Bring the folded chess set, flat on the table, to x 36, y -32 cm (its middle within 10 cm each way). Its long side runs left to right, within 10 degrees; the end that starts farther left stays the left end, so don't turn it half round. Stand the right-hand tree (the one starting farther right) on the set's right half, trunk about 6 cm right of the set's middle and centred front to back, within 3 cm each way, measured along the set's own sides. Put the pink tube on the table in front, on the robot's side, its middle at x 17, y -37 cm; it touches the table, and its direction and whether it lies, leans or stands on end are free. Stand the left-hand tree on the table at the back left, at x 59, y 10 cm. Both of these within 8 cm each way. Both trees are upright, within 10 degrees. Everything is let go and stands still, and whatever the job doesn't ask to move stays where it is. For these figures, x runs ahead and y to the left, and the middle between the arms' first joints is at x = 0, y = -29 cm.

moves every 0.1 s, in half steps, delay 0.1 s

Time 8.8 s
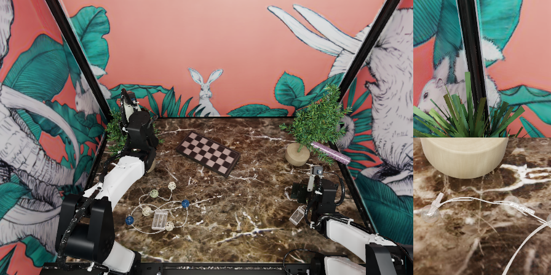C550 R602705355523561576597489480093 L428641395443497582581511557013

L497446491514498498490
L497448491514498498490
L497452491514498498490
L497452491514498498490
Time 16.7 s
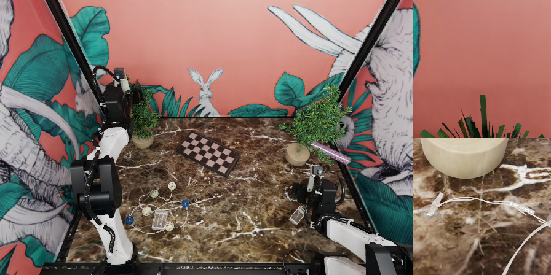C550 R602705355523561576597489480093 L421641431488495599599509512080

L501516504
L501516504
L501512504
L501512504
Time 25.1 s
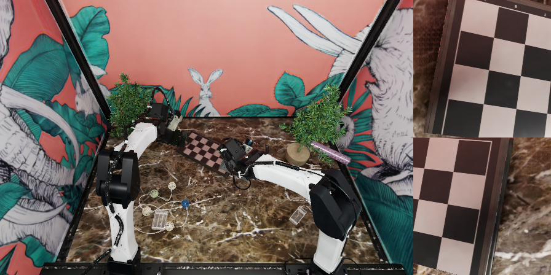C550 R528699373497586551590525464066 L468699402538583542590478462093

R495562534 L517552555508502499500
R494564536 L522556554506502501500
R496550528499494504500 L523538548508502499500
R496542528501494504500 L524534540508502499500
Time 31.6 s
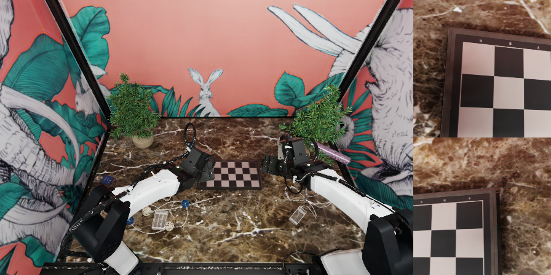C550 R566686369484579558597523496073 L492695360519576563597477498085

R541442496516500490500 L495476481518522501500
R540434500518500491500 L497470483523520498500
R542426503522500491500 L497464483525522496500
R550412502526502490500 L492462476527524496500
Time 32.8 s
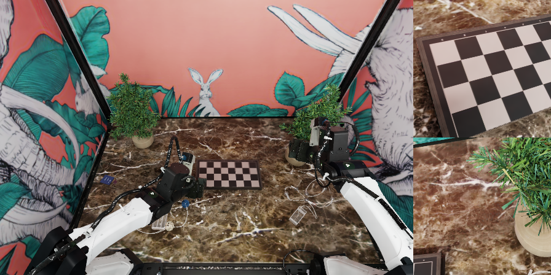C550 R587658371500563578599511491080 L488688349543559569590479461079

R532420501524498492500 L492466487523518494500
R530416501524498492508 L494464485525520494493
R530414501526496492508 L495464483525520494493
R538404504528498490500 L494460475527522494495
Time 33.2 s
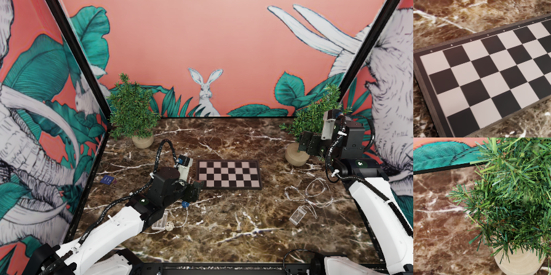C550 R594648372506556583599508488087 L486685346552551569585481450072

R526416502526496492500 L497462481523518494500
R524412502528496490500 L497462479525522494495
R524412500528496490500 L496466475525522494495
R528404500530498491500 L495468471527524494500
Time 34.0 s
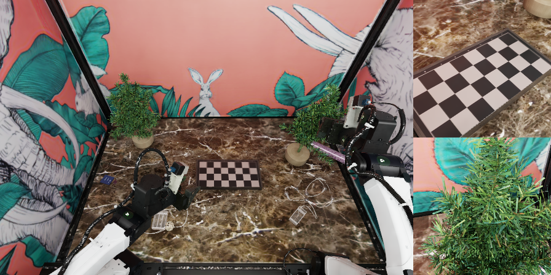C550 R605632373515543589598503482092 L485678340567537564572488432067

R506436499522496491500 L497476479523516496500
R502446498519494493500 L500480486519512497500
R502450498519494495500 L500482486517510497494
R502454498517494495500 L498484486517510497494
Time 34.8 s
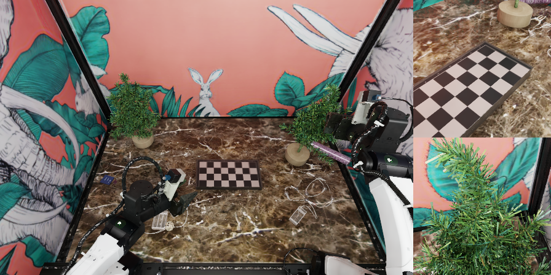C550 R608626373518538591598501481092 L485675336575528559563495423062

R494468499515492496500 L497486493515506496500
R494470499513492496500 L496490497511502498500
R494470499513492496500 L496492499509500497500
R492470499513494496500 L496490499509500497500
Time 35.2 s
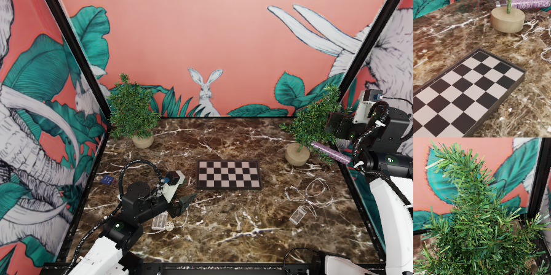C550 R608626373517537591598501481092 L485674335577526558561497421062

R492470499513494496500 L496492501509500497500
R492470499513494496500 L496492501509498497500
R492470499513492496500 L496492501509498497500
R492470499513492496500 L496492501509498497500
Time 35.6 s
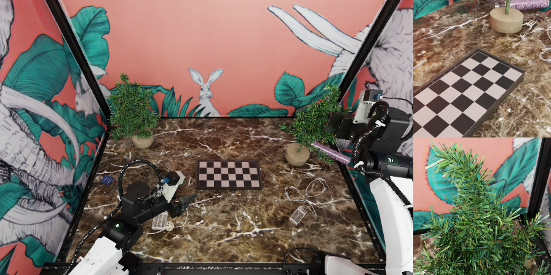C550 R608626373517537591598501481092 L485674335577525558561497421062

R492470499513492496500 L495494503509498497500
R492470499513494496500 L496494501509498497500
R492470499512494498500 L496492501509498497500
R492470499512494498500 L496492501509498497500
R492470499512494498500 L496492501507498497500
R492472499512494498500 L496492501507498497500
R492470499512492498500 L496492501509498497500
R492470499512492498500 L496492501509498497500
R492470499512494498500 L496492501507498497500
R492470499513494496500 L495494503506498499500
R492470499512494498500 L496492501507498497500
R492472499512494498500 L496492501509498497500
R492470499512494498500 L496490501509498497500
R492472499512494498500 L496492501507498497500
R492470499512492498500 L496492501507498497500
R492470499512492498500 L496492501507498497500
R492470499512494498500 L496492501509498497500
R494480513513494496500 L496492501509498497500
R496490526513494496500 L495494503506498499500
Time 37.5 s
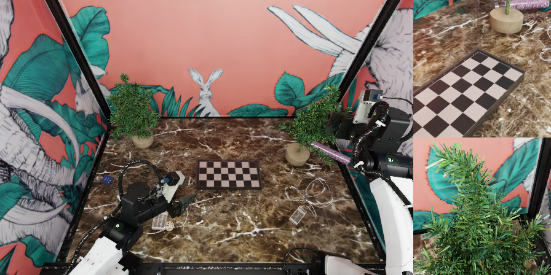C550 R609626374517536592598501481092 L485674335577525558561497421062

R496506550512492498500 L497494504
R499526567511492498500 L497494504506498499500
R497524556509492497500 L495492503506498499500
R496518560509492497500 L495490503506498499500
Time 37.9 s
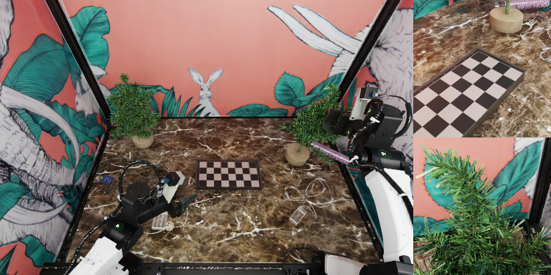C550 R610632382517537591598501481092 L485674335577525558561497420062

R496504566513492496500 L495492503506498499500
R493492554515492496500 L495492503506498499500
R494484560515492496500 L496492501507498497500
R496468562517492497500 L496492501507498497500
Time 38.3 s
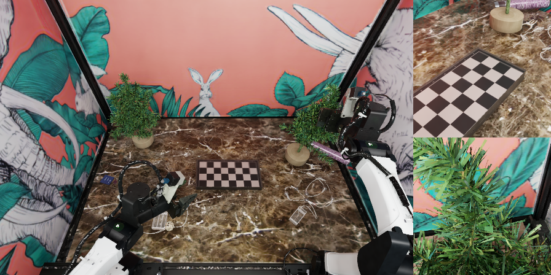C550 R611638390517540590598501481092 L485674335577525558561497420062

R494458552519492495500 L497492504504498499500
R494464550517492497500 L497494504
R493466543515492496500 L497494504
R492462537515492496500 L496490501507498497500
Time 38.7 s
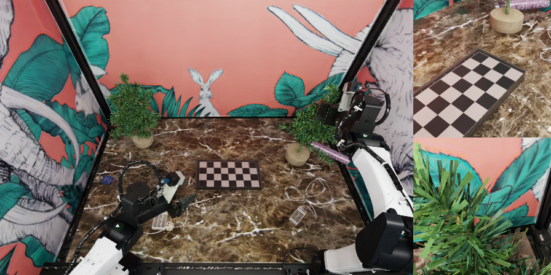C550 R613638398517538591598501481092 L485674335577525558561497420062

R491466531515492496500 L496490501507498497500
R490470525513492496500 L496490501507498497500
R489468518513492496493 L497494504
R488470512512492498493 L497494504
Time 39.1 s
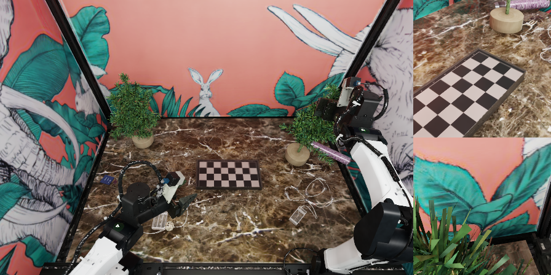C550 R613637402517537591598501481088 L485674335577525558561498420062

R487470506512492498486 L497494504
R487470506512492498486 L496492501
R487470506512492498486 L496494501
R487470506512492498486 L496494501
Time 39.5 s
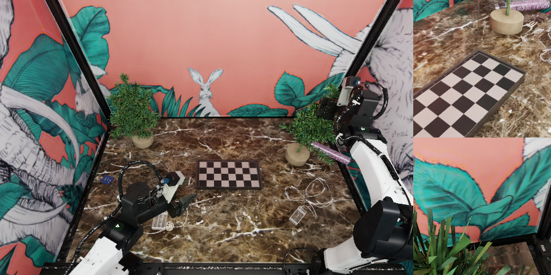C550 R613637402517537591598501481070 L485674335577525558561498420062

R487470506512492498486 L496496501
R487470506511492498486 L496496501
R487474504511494498486 L496496501
R489480502507494497486 L497496504
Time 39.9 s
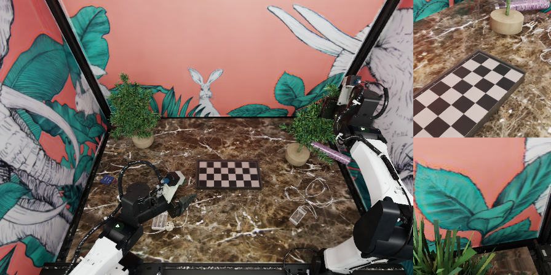C550 R613635403516534593598502482048 L485674335577525558561498420062

R492486501505496497486 L497496504
R494490499504496499486 L496496501
R494490499504496499486 L496494501
R494490499504496499486 L496494501
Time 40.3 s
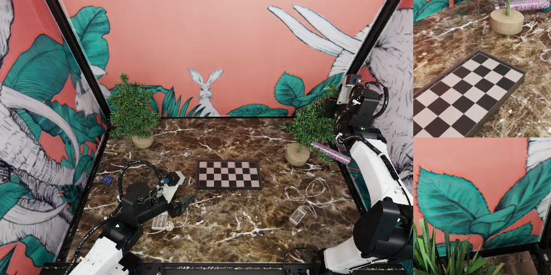C550 R612635403516533593598502483027 L485674335577525558561498420062

R496492499502496498486 L496496501
R496492499502498498488 L496496501
R496492499502498498490 L496496501
R498492500502498498491 L495496503
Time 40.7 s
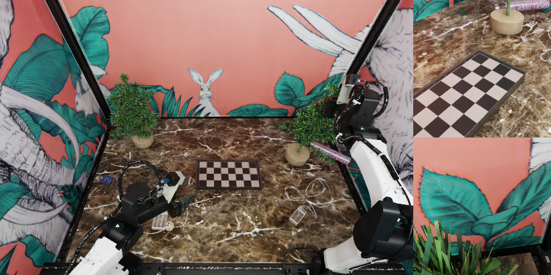C550 R612635403515533593599501484014 L485674335577525558561498420062

R498492500502498500492 L495496503
R498492500502498500495 L498496502
R498492500502498500495 L498494502
R498480498504498499490 L498494502
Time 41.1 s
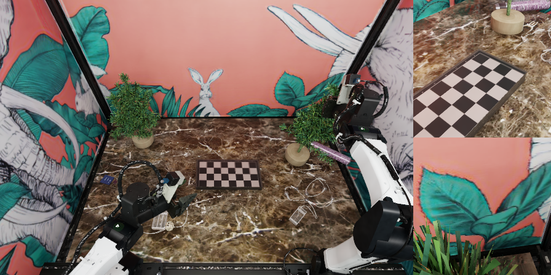C550 R612635403515533593599501484014 L484674335577525558561498421062

R498470498506500499490 L498494502
R498460498508500499490 L498494502
R498448498511500498490 L498494502
R498448498512498498490 L498494502
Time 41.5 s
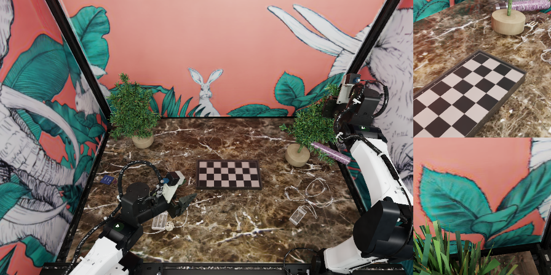C550 R612634403515535593599501484014 L484674335577525558561498421062

R498450498512498498490 L498494502
R498450500514498498490 L498494502
R498450500516500499490 L498496502
R500450500516500499490
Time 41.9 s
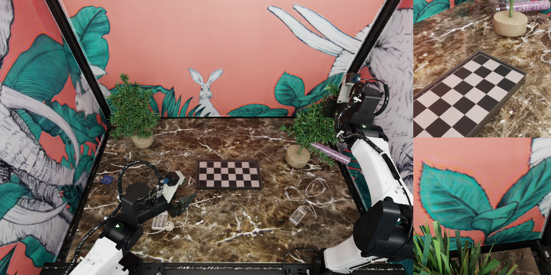C550 R612634403515536592599501484013 L484674335577524559561498421062

R498450500517500497490
R498450500517500497490
R498450500517500497490
R498450500516498499490
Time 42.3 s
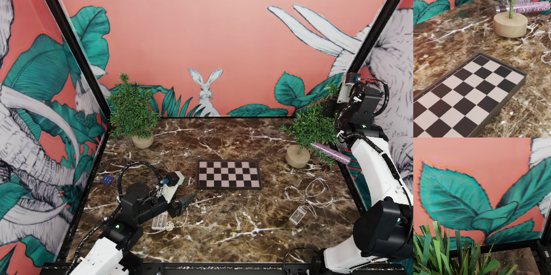C550 R612634403515536592599501484013 L484674335577523559561498421062

R498450500516500499490
R498450500516500499490
R498450500517500497490
R498450500517498497490
R498450500517498497490
R498450500516498499490
R498450500516500499490
R498450500516500499490
R500450500517500497490
R498450500517500497490
R498450500517498497490
R498450500516498499490
R498450500516500499490
R498450500516500499490
R498450500517500497490
R498450500517498497490
R498434500519498497490
R498416498523500498490
R496396497525500496490
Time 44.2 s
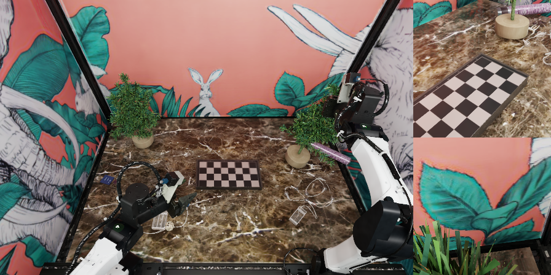C550 R612634403515536592599501484013 L484674335577523559561499421062

R497380495527500496490
R479384493525498496490
R463396488521496497490
R444420483514494498490
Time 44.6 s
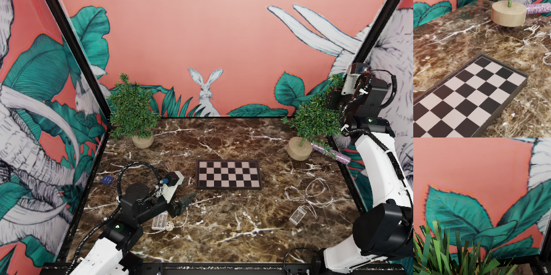C550 R610622404514530594599500485013 L484674335577523559561499421062

R433432475512494500490
R428438468512496502490
R426432458516498503490
R452422458520500503490
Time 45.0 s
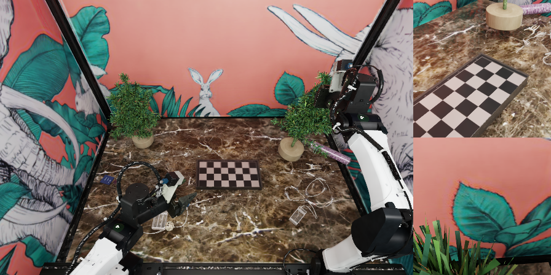C550 R596624403508536593600499492013 L484674335577523559561499421062

R455412450524502504490
R450412447526502504490
R453420450524504504490
R439430450521502505490
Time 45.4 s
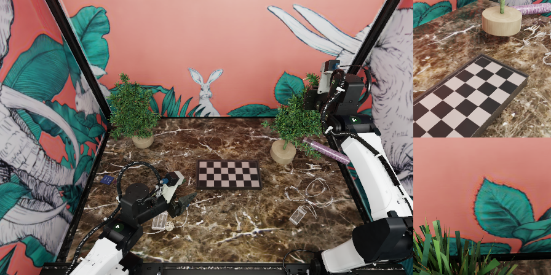C550 R585620399505534594600498495013 L484674335577523559561499421062

R439442452519502507490
R443452452515504506490
R440454454515504508490
R442454456515504508490
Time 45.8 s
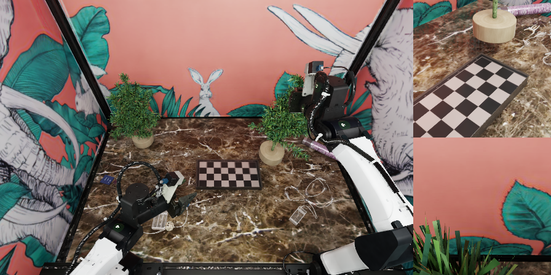C550 R571619394501534594600498500013 L484674335577523559561499421062

R448452457517506509490
R448448459517504511490
R448444459517506511490
R465444466517506511490
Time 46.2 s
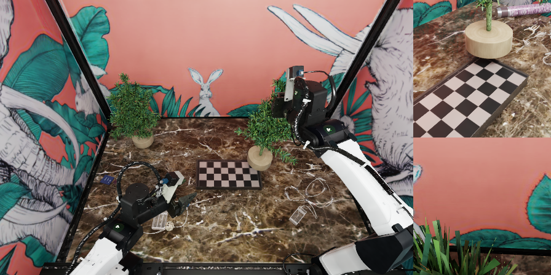C550 R556619388497535594600497504013 L484674335577523559561499421062

R463440468517506511490
R462440472516506513490
R477444478516508513490
R473454479514506512490
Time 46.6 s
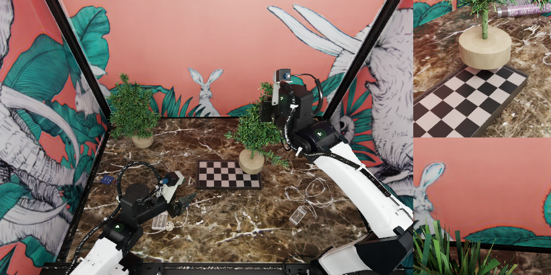C550 R548617385495534594600498507013 L484674335577523559561499421062

R479462482513506510490
R479464482511506510490
R484470485513504510490
R494472489512506512490
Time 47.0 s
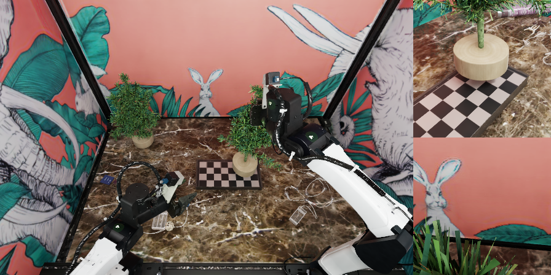C550 R542619382493535594600497509013 L484674335577523559561499421062

R503476492512508512490
R505480495513508510490
R505480495513506510490
R507476495514506512490
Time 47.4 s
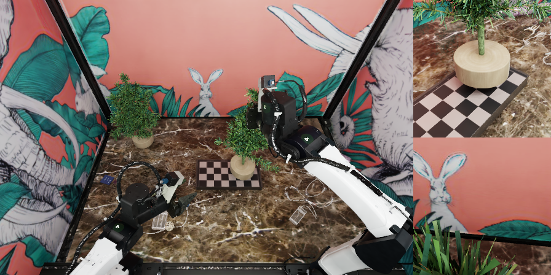C550 R540621381494536593600496509013 L484674335577523559561499421062

R511472498516506513490
R511470498516508515490
R513462496516506515490
R513454494518506515490
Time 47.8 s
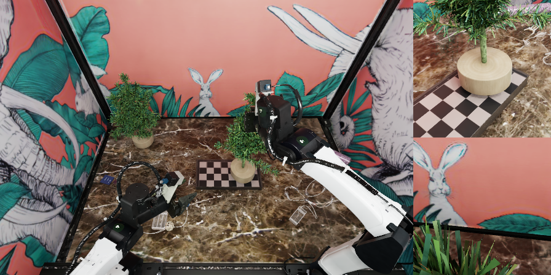C550 R540625381494537593600495509013 L484674335577523559561499421062

R513452494518506515490
R515452494518506515490
R515450492518506515490
R515450492516506515490
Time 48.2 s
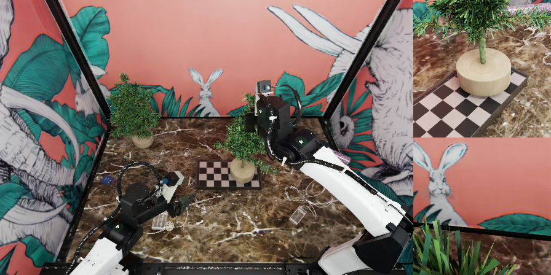C550 R540625382494537593600495508013 L484674335577523559561499421062

R515450492516506515490
R515450492516506515490
R515450492516506515490
R515450492516506515490
R515450492516506515490
R515452492516506513490
R511458494515504510490
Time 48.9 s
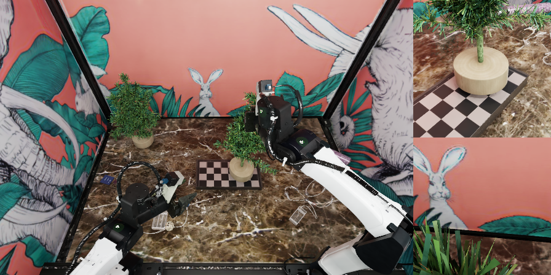C550 R540622381494534594600498507013 L484674335577523559561499421062

R507474497509504508490
R502490500
hold
hold
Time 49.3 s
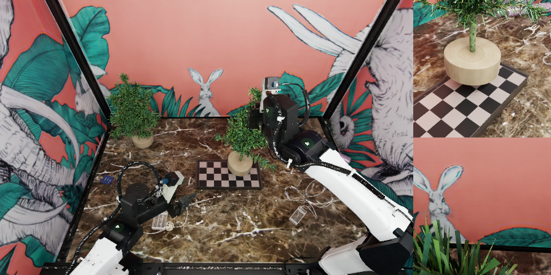C550 R542619381495530595600501505013 L484674335577523559561499421062

hold
R497510491
R497520483
R499530480
R501528482
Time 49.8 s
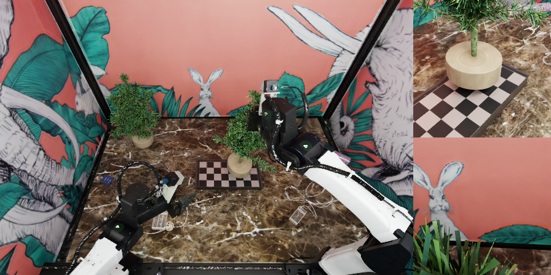C550 R541623379495532595600500506013 L484674335577523559561499421062

R504522490
R503518496505500505490
R502514498505500505490
R502512500505500505490
